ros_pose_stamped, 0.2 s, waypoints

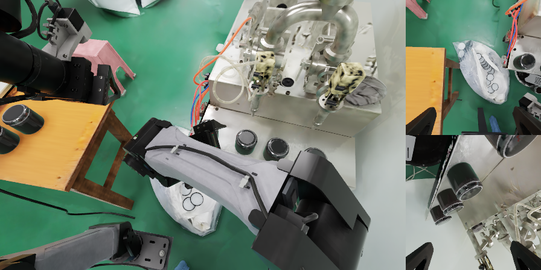R 261 7 150, 62 -55 -56, 78 39 48, 92. L 272 279 310, 46 2 -89, 2 -100 -1, 92. Camera 51 -1 582, 47 15 -87, 16 -98 -8
right_pose: {position: {x: 0.2615, y: 0.0069, z: 0.1496}, orientation: {x: 0.550, y: 0.690, z: -0.027, w: 0.470}}
right_gripper: {position: 0.0920}
left_pose: {position: {x: 0.2721, y: 0.2793, z: 0.3100}, orientation: {x: -0.971, y: -0.007, z: -0.238, w: 0.007}}
left_gripper: {position: 0.0920}

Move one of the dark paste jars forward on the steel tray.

right_pose: {position: {x: 0.2638, y: 0.0298, z: 0.1353}, orientation: {x: 0.432, y: 0.729, z: -0.074, w: 0.526}}
